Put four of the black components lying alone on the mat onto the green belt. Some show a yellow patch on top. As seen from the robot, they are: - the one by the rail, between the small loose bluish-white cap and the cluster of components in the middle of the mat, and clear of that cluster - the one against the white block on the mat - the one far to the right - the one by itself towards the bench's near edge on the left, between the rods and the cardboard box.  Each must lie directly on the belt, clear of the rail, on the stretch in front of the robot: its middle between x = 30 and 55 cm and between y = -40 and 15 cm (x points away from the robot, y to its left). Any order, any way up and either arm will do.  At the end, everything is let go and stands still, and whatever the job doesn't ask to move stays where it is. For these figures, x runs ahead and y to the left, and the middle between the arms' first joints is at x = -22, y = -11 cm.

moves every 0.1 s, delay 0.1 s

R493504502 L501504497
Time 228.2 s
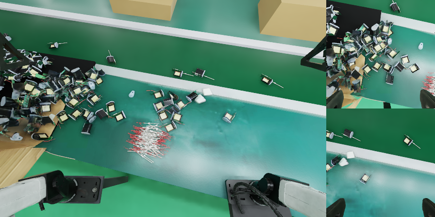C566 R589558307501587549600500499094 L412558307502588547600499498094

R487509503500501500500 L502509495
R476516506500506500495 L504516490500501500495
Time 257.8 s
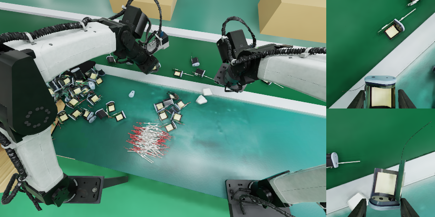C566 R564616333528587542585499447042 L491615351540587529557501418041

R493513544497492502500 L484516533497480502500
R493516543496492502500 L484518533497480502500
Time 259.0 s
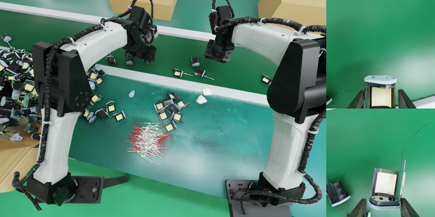C566 R560624372521587544592498460042 L484627374523589539588498453041

R496532511500497503500 L493523516504493501500
R496529511501498503500 L494521515504495501500
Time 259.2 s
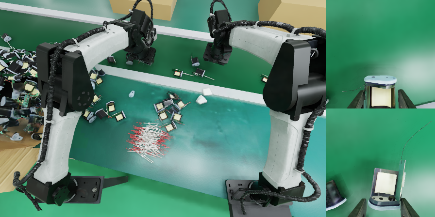C566 R560629373521588542593496462042 L483630375521590539590498457041

R496529510501498503500 L494524513503496501500
R497528508501498503500 L493526510502496502500
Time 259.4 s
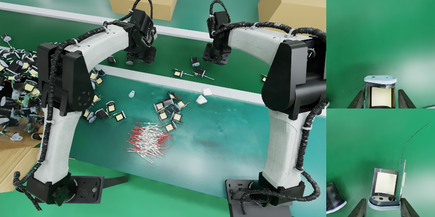C566 R560630374521588543593496462042 L483630376521589540590498457041

R497529507500498503500 L492528509501496502500
R497531505500498503500 L492529507501497502500
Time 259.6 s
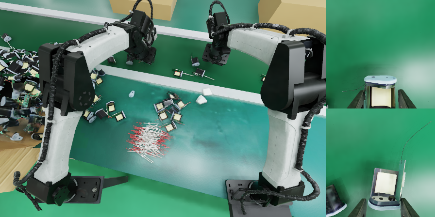C566 R560630375521588544593497462042 L484631377521589541591498457041

R498534503499498503500 L492530506501497502500
R498535501498498503500 L492530506500497502500
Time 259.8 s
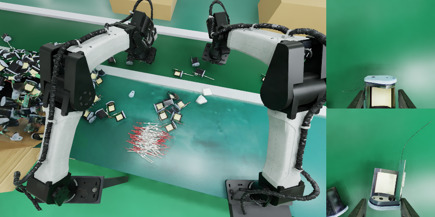C566 R560631375520587545593498463042 L484632377521589541591498458041

R498533499497498503519 L492527506500497502519
R499532499497498502519 L492525506500497502519
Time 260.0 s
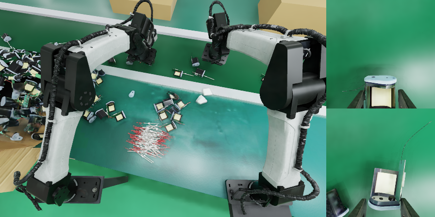C566 R560631376520587545593498463045 L484633377521589541591498458044

R499531498497498502511 L492522506501497502512
R499531498497498502500 L492520506501497502500
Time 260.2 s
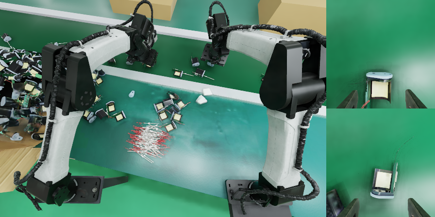C566 R559631376520587546593498463059 L484634377521589541591498458058

R499531498497498502500 L492521506501497502500
R499528497496499502500 L492521505500497502500
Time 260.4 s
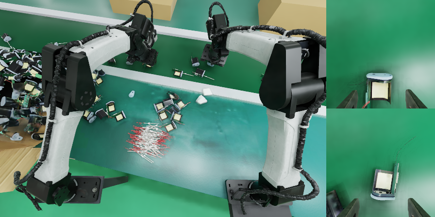C566 R559634376519587545593499463059 L484634377521588542591498458059

R499516498 L492520503500497502500
R499504501 L494515501
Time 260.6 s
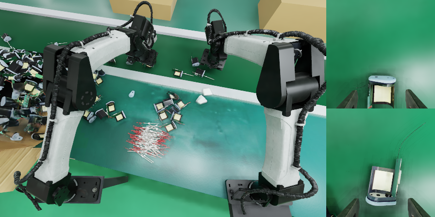C566 R560639375519588543593498464059 L483636378520588542591499459059

L497507501
L501499502
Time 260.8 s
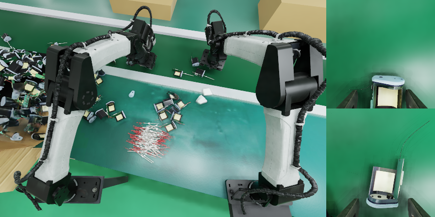C566 R559639375518588543593499464059 L481639378518589542592500460059

hold
hold
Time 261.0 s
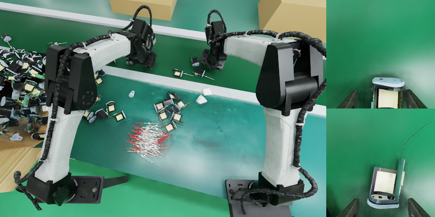C566 R559639376517588543593499464059 L481639379518589543592500460059

hold
R500491499 L500492499
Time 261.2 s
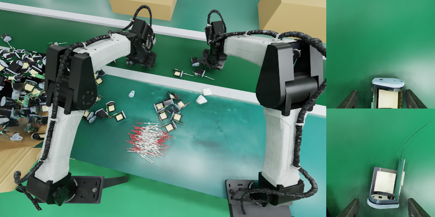C566 R559639376517589543593499464059 L481639379518589543592500460059

R500482499 L501483499
R501462495500500500506 L499463495499500500507
R501442491500500500506 L497443491499500500507
R502425482502500500518 L493427481500500500518
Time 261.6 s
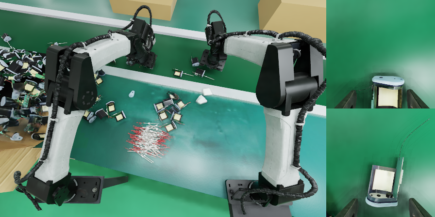C566 R560639374518589541593498464063 L481638378518589541592500461063

R501427487504500501515 L494431484502501499515
R501421481506500501507 L492420478504501498507
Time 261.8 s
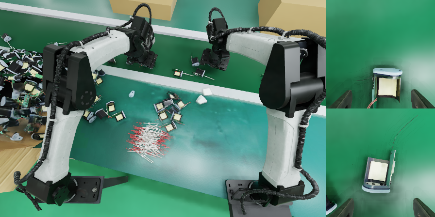C566 R560633372518590540593497464076 L480634376517590539592500461076

R501440476503500500515 L492431478503501498514
R502456470499500500514 L490445473501501500514
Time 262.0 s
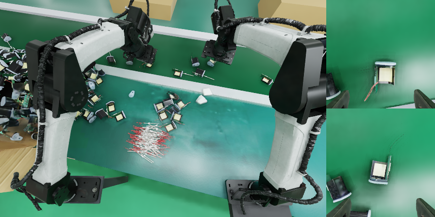C566 R560622371517588544593500464083 L479625374518589542592500461082

R501469478499500499507 L493460480500501500508
R500477485 L495471485
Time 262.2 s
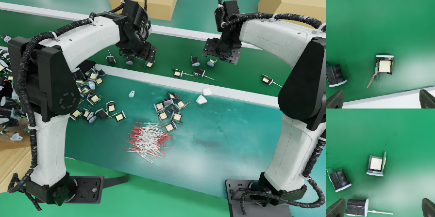C566 R561618368517588543593499464093 L478620371518589542592500461093

R499480490 L497475490
R499479491 L497475491
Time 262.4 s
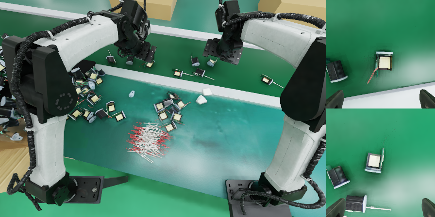C566 R561618367518589542593499464093 L478619370518589542592500461093

R499478493 L498475492
R499478493 L498476494
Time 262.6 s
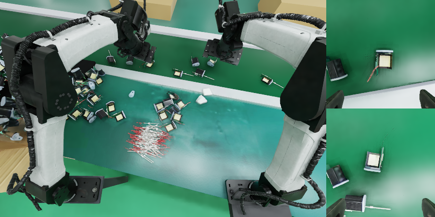C566 R561618366518589542593498464093 L478619370517590541592500461093

R500479495 L500479497
R499484497 L500488499
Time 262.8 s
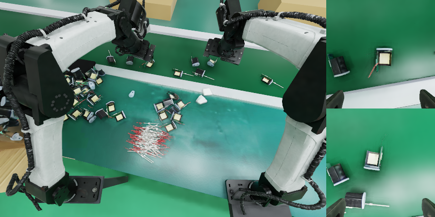C566 R561616365518589542593499464093 L477615369518589541592500461093

R499494498 L501497500
L501502500
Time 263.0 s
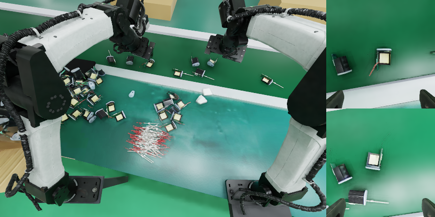C566 R562612365517588544593500464093 L477612368518589542592500461093

R499503500 L501502501
R499503501 L501501502
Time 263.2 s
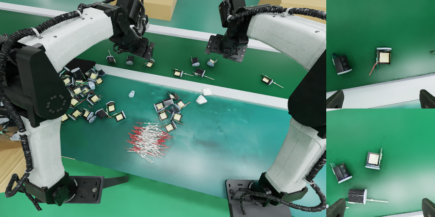C566 R561612365517588543593499464093 L477612368518589542592500461093

R500503501 L501501501
R500503501 L501501502
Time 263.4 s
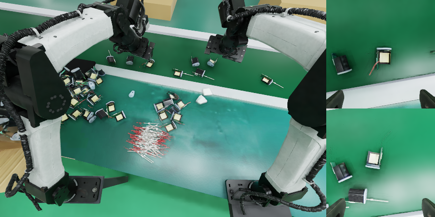C566 R561612364518588543593499464093 L477612368518589542592500461093

R500503501 L501501502
R500503501 L501501502
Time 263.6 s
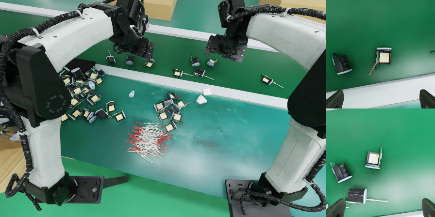C566 R561612364518588543593499464093 L477612368518589542592500461093

R500503501 L501501502
R500503501 L501501502
R500503501
R500503501
R500502501
R500503501
R500502501
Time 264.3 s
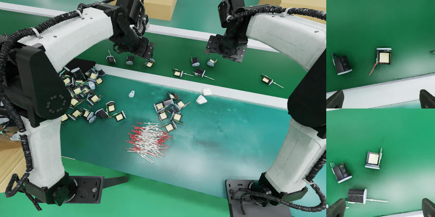C566 R561612364518588543593499464093 L477612368518589542592500460093

R500502501 L500502501
R500502501 L500503500
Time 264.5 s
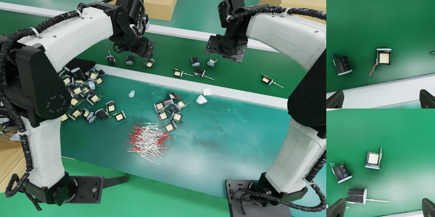C566 R561612364518588543593499464093 L477612368518589542592500460093

R500502501 L500503500
R500502501 L500503500
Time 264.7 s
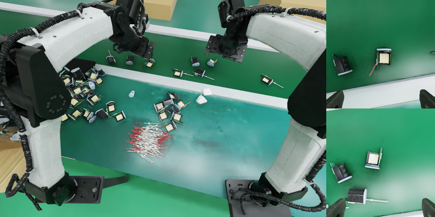C566 R561612364518588543593499464093 L477612368518589542592500460093

R500502501 L500503500
R500502501 L500503500
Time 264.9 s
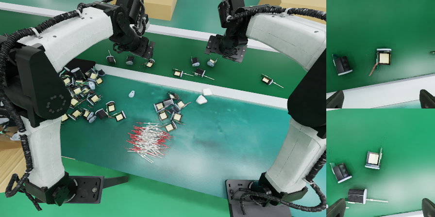C566 R561612364518588543593499464093 L477612368518589542592500460093

done
